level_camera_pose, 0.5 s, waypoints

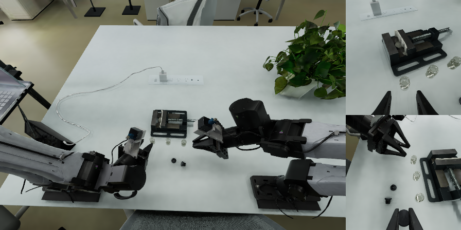R 72 459 193, -82 57 6, 10 4 99, 15. L -107 511 215, 38 48 79, 90 1 -44, 37. Camera 563, -1 83 56, 100 1 0
R518615298418557506510504599015 L473628304538548579590501456037

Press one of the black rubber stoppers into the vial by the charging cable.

R516610298414551505506501600009
